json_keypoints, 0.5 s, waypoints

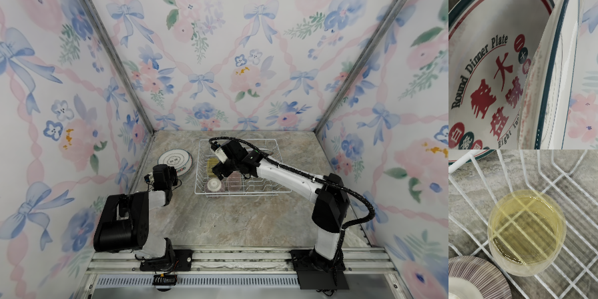R 360 87 162, 44 45 -77, 73 -68 2, 93. L 395 352 70, 85 12 -51, 50 7 86, 5. Camera -49 75 796, 62 0 -78, 0 -100 0
{"right": {"points": [306.6, 32.8, 255.2, 318.2, 125.6, 161.1, 401.2, 48.8, 163.5]}, "left": {"points": [292.8, 338.4, 131.3, 401.5, 353.2, 81.0, 388.9, 351.5, 59.5]}}

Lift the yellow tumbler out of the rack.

{"right": {"points": [306.6, 32.8, 255.4, 317.0, 125.1, 160.5, 400.7, 47.9, 163.0]}, "left": {"points": [289.8, 337.5, 128.1, 398.1, 351.4, 77.3, 388.3, 350.0, 59.9]}}
